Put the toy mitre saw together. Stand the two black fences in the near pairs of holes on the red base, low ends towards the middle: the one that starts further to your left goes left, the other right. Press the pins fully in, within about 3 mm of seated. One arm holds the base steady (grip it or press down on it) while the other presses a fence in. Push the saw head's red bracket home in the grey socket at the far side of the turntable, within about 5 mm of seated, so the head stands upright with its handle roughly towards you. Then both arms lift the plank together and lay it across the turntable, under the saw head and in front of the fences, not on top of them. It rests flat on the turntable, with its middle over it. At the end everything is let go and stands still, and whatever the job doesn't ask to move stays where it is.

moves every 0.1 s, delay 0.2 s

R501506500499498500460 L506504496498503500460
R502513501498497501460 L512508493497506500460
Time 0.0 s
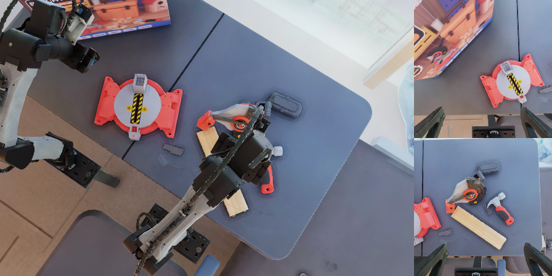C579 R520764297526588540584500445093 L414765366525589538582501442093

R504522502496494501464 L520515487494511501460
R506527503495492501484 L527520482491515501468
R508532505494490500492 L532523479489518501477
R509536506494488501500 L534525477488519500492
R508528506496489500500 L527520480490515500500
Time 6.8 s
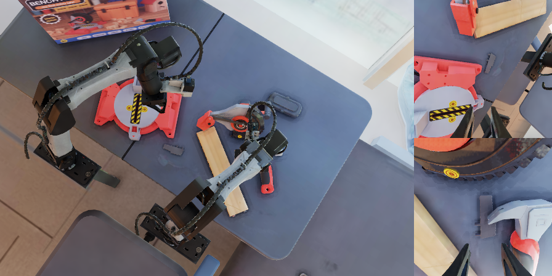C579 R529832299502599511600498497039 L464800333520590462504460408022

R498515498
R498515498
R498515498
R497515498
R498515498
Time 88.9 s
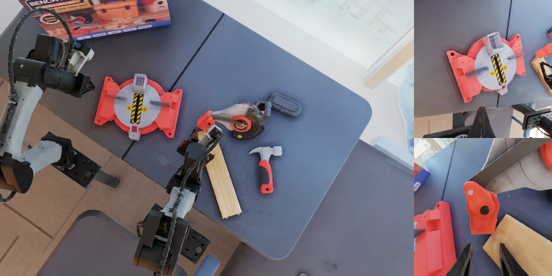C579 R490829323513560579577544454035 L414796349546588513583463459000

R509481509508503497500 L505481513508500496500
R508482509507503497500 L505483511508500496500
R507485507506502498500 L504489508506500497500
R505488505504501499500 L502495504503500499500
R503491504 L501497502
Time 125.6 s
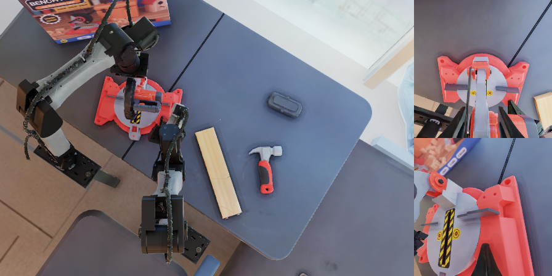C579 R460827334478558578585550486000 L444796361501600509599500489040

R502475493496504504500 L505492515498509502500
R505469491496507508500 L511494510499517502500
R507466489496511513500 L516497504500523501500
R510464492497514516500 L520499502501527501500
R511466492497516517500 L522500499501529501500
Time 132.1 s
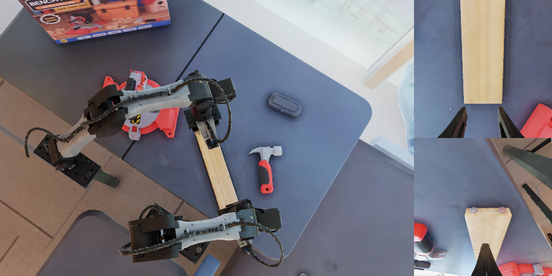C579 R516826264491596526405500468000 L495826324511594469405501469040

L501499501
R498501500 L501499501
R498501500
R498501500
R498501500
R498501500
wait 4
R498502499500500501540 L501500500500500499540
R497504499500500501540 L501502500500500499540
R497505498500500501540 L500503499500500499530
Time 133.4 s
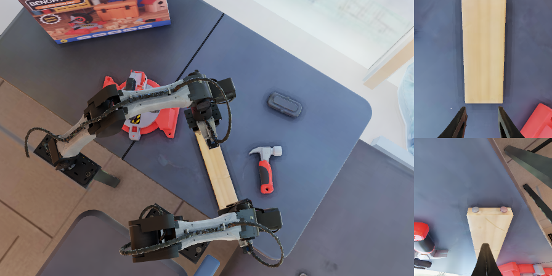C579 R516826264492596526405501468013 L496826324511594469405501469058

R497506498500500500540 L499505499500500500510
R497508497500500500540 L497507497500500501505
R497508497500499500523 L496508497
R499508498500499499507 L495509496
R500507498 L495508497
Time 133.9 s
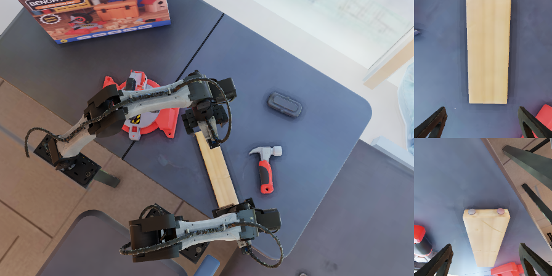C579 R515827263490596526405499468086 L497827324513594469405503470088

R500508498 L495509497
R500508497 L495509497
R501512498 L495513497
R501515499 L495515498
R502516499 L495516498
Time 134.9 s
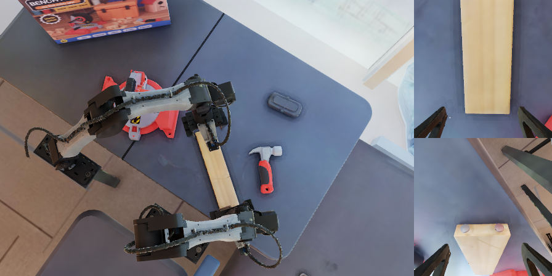C579 R514833263490596526405499468087 L497831323514594470405505470088

R502510499 L494517498499500503500
R502506500 L493516498499500504500
R503504500 L493514498499500504500
R501503500 L494512498499500503500
R501503499 L494511498499500503500
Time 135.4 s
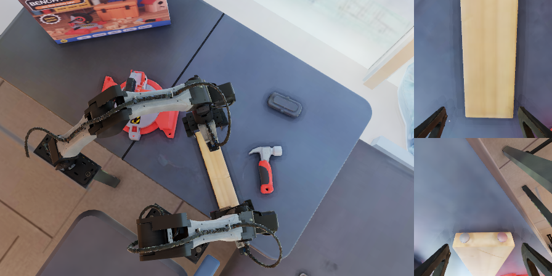C579 R514836263490596526405499467087 L497833324514594470405505470088

R500503499 L494511498499500503500
R500502499 L494509498499500503500
L495507499
L497503499
hold
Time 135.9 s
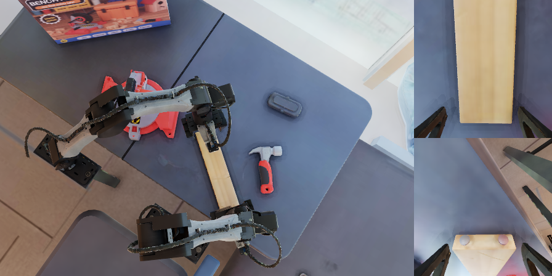C579 R514837263491596526406500467087 L496836323512594469405502470088

hold
hold
hold
R500500500500500500462 L500499500500500500462
R500500500500500500462 L500499500500500500462
R500500500500500500479 L500499500500500500479
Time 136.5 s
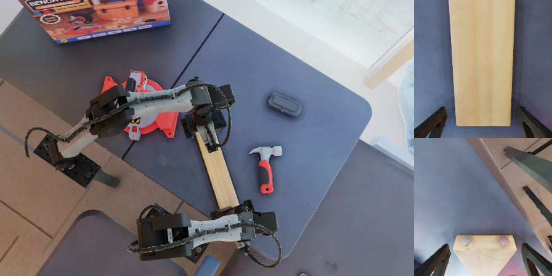C579 R515837263491596526406500467070 L496836323512594469405502470071

R500500500500500500490 L500499500500500500491
R500500500500500500490 L500499500500500500491
R500500500500500500490 L500499500500500500491
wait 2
R501494500 L499493499
R501488500 L498486497500498500490
R504478496500499500490 L497475492500497500490
R508468492500497500490 L497464488500495500490
R515460484502493499490 L496454477502491499490
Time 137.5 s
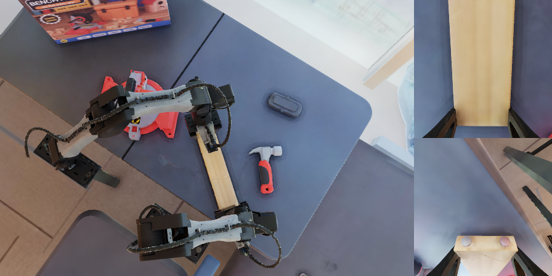C579 R514836262490596525406499467060 L495836322511594468405501470060

R519458478503490499490 L495449468503488499490
R519464474503488500490 L491455462503486500490
R518473475502486502490 L489463461503485501490
R517480477502487502490 L489471463502485502490
R514482481502486501490 L484474464502484501490
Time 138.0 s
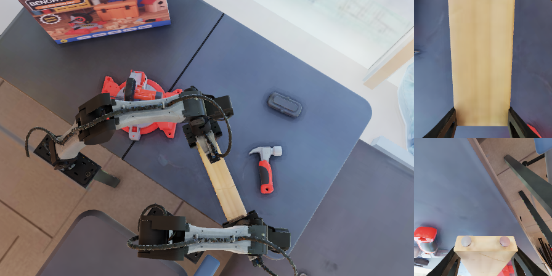C579 R521822253489596525410501456060 L495822310516594471409503458060

R511482485502484501490 L478475465502482500490
R507484491502485500490 L477477471502483500490
R501485500502484500490 L472478478502483500490
R496487506502484500490 L467481483501483499490
R494489508501486500490 L467483486501484499490
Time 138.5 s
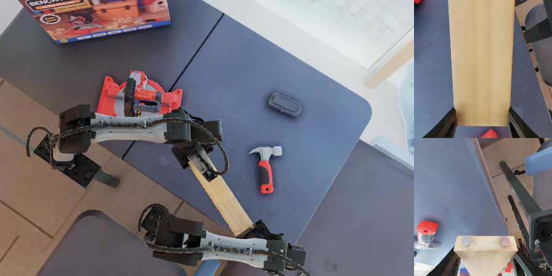C579 R524818246482595524420500440060 L488816297519595476418502442060

R490489516501486499490 L465484493501483499490
R487488521501487499490 L464485498501484498490
R484488524501487498490 L462486500501485498490
R478491526501488499490 L458488503501485499490
R475494528501489500490 L457490505501486499490
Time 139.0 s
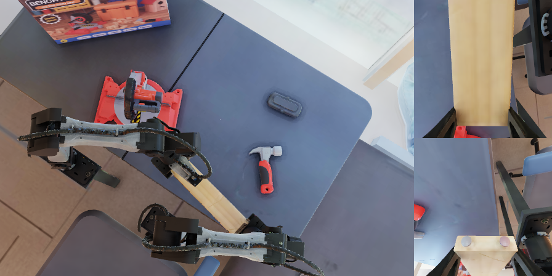C579 R519815251476595520434500425060 L472812293523596481432501427060

R475496529501490500490 L459492507501487499490
R473496530501491500490 L460492510500488499490
R471496530501493500490 L460493512500490499490
R471496529501494500490 L461494513500492499490
R469496529501496500490 L462494515500494499490
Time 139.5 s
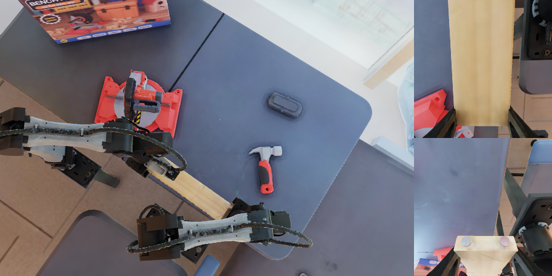C579 R508814261472595516448499415060 L455811296524596485445501417060

R468497530500497501490 L462495518500495500490
R468498529500498501490 L462496518499496500490
R467499528 L463497520
R465500527499501501490 L463498522499499500490
R466500526499502502490 L465498522499500500490
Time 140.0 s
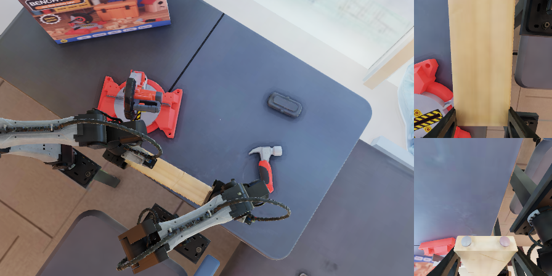C579 R494813272470594513455498411060 L439810302524596486452500412060

R466500527499503502490 L465499523498501501490
R465500527499503502490 L466500525
R465500526499504502490 L466500525
R466501527499503502490 L466502525499502500490
R466502528499503501490 L466503525499501500490
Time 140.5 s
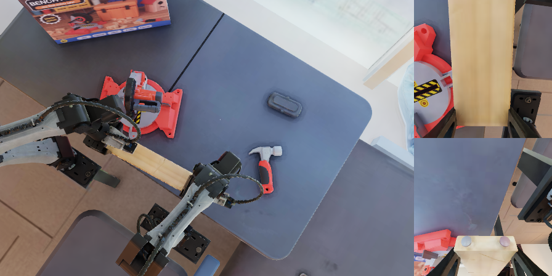C579 R480814283468594511456495411060 L425810313522596484453497412060

R468503529 L468504525
R471505532499500501490 L469507525499499500490
R474506536500499500490 L471509525500497499490
R478505537500498499490 L474510525501496498490
R486505542502495498490 L480513525502494496490
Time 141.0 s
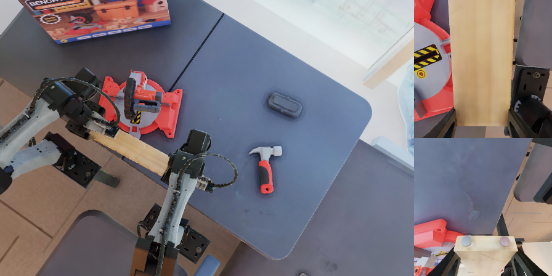C579 R467817294466594508457492410060 L412812323521596482454494411060

R492506545503493496490 L485516524503492495490
R497506544503493496490 L490517522503492494490
R501507545504492495490 L494518522505491494490
R504507548505491495490 L497518523505490494490
R504504539505493496490 L500514519505492495490
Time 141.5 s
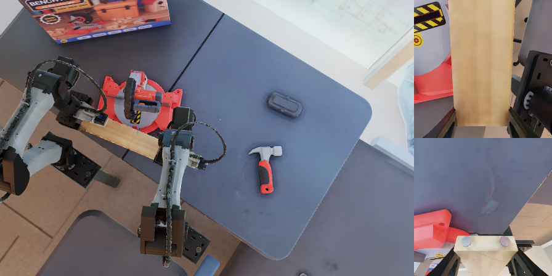C579 R463821308469595504467493406060 L404819330526595484464494407060

R506503540505493496490 L502513520505492495490
R506502539505494496490 L503511520505492495490
R505501534504495497490 L502508517504493496490
R506500531503496498490 L504505517504495498490
R506498527503497499490 L505502516503496498490
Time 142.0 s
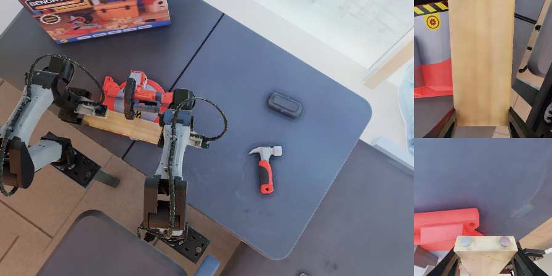C579 R465825321472596503478497403060 L404824337532594490475499403060

R506497526502497499490 L506501515503496498490
R505498523 L505500515502496499490
R505497520502499500490 L505498513502497500490
R505497518 L506497513
R504497516502500501490 L505496511502498500490
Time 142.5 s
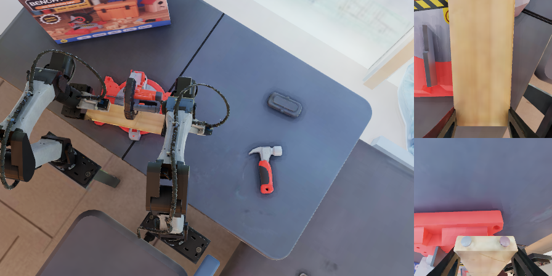C579 R467826328474596503482498402060 L406826341534594493479500402060

R503499516 L504498511502498500490
R502500515502499501490 L503500510502498500490
R502501514 L503500509
R501501512 L502501508
R500502510 L501502506
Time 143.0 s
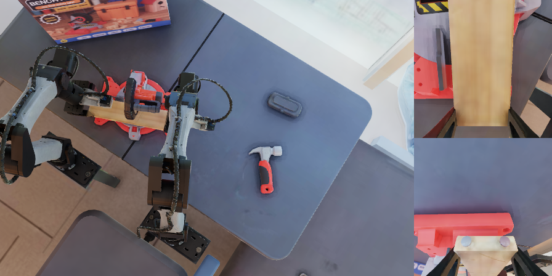C579 R469826331474596503483499401060 L407826343534594494480500402060

R500502509 L501502505
R500502508 L501502505
R500502508 L501502505
R500502509 L501502505
R500502507 L501502504
R499502505 L501502504
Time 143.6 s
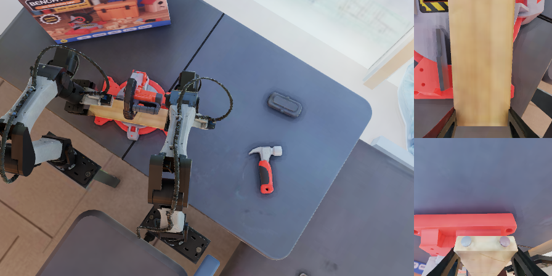C579 R469826332474596504484499401060 L407826344534594494481501402060

R499502503 L500502503
R499501503 L500502503
R499501503 L500502503
R499502502500501501528 L500502503501500500529
R499502502500501501528 L500502503501500500529
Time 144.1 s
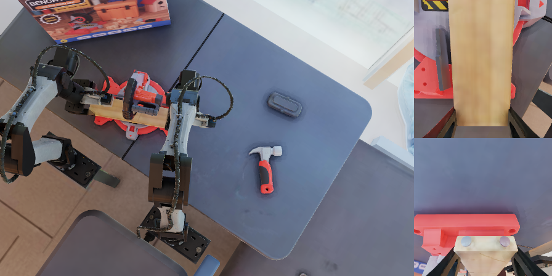C579 R469826333474596504484499401060 L407826344534594495481501402060

R499501501500501500519 L500502503501500500519
R500497498 L500500502
R502490496 L498495501
R504486496 L496490500
R508475495 L492479500
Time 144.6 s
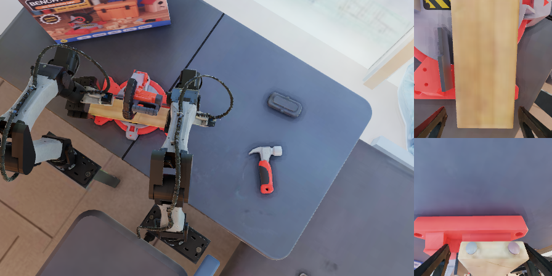C579 R469828334472596505483500402087 L408827345534594495481502402088

R511465494 L489468502
R514456491 L486457504
R515450488 L484453501
R513452485499497499500 L484456496
R512456484498497499500 L485460492
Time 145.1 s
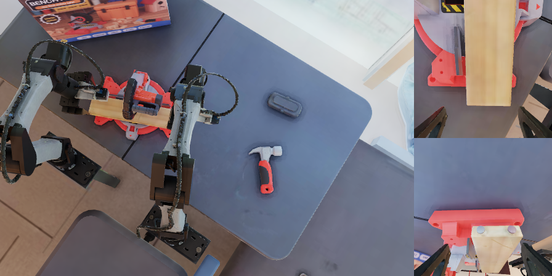C579 R473818336473596507480502402087 L404817348534594497482504402088

R506471482496497500500 L490473490498502501500
R502482484496497500500 L494483490
R499490485497497500500 L497491491
R498492488498497499500 L497492494
R499492491499497499500 L497492497
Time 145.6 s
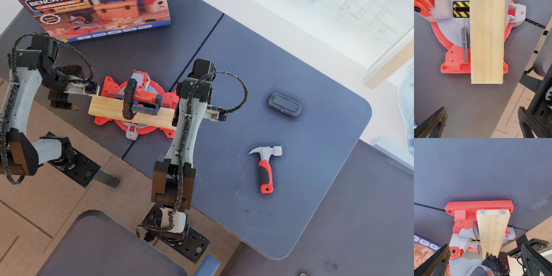C579 R476809334473596506480500402087 L401809347534594495481502402088

R499492492 L497492498
R500492494 L498493499
R500493496 L499496500
R500496499
hold
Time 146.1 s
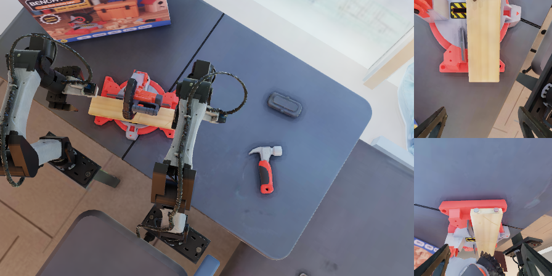C579 R476807332472596504483499402087 L400807346533594495481502402088

hold
R501501501
hold
hold
R501502500
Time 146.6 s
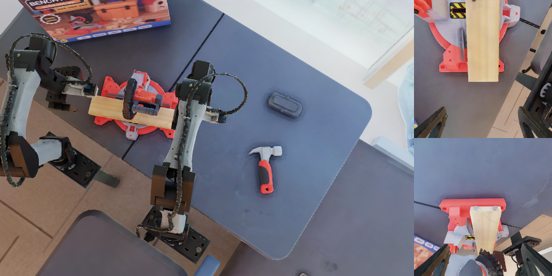C579 R476806332472596504483500401087 L400807346533594495481502402088

hold
hold
hold
hold
hold
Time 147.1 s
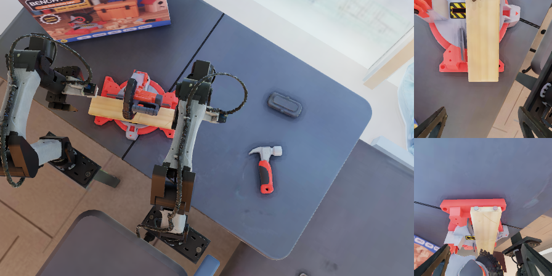C579 R476806332473596504483500401087 L400807346533594495481502402088

hold
hold
hold
hold
hold
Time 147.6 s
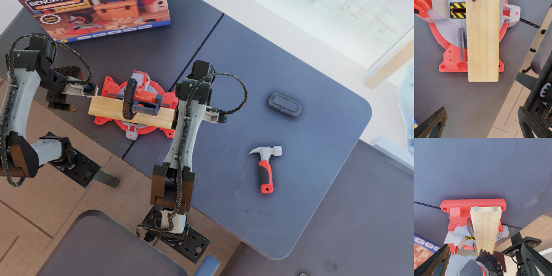C579 R476806332473596504483500401087 L400807346533594495481502402088

done
